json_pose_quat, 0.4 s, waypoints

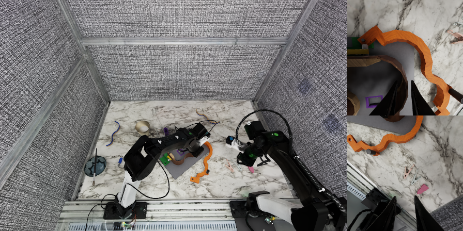R 190 -257 157, 11 13 -99, 76 -65 0, 33. L 283 -65 56, 13 -35 -93, -80 -59 11, 25. Camera -127 75 880, 64 -1 -77, -1 -100 0
{"right": {"position": [0.190, -0.257, 0.157], "rotation": [0.033, -0.906, -0.415, -0.079], "gripper": 0.033}, "left": {"position": [0.283, -0.065, 0.056], "rotation": [0.129, 0.882, -0.432, 0.137], "gripper": 0.025}}

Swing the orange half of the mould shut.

{"right": {"position": [0.188, -0.220, 0.141], "rotation": [0.044, -0.877, -0.470, -0.087], "gripper": 0.034}, "left": {"position": [0.280, -0.055, 0.088], "rotation": [0.133, 0.880, -0.433, 0.146], "gripper": 0.028}}
